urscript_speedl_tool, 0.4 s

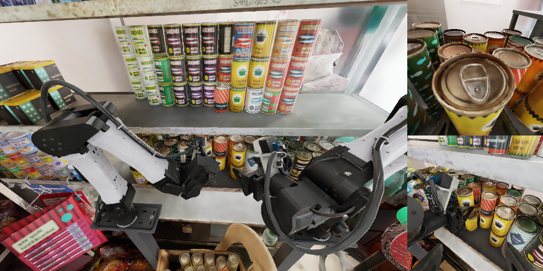R 109 338 301, -47 24 85, 87 -1 49, 72. L -10 429 446, 22 20 95, 97 -4 -22, 53. Camera 570, -2 60 80, 100 4 0

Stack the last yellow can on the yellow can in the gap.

speedl(in_tool([0.000, 0.000, 0.000, 0.00, 0.00, 0.00]), a=5) # right
rq_move(54) # right
speedl(in_tool([-0.012, 0.001, 0.024, 0.00, 0.00, 0.01]), a=5) # left
rq_move(144) # left
